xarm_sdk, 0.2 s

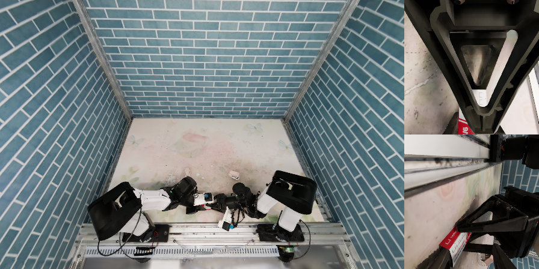R 114 14 34, 0 92 -40, 1 40 92, 45. L 119 44 15, -1 -69 -72, -100 0 1, 31. Camera -133 65 884, 63 -1 -77, -1 -100 1
right.set_servo_cartesian([113.7, 13.6, 34.0, 113.7, -0.7, 179.9])
right.set_gripper_position(413)
left.set_servo_cartesian([119.1, 44.0, 15.0, 179.1, -43.6, -89.4])
left.set_gripper_position(281)

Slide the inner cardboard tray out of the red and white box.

right.set_servo_cartesian([116.6, 19.3, 36.9, 113.2, -0.7, 179.5])
right.set_gripper_position(408)
left.set_gripper_position(274)
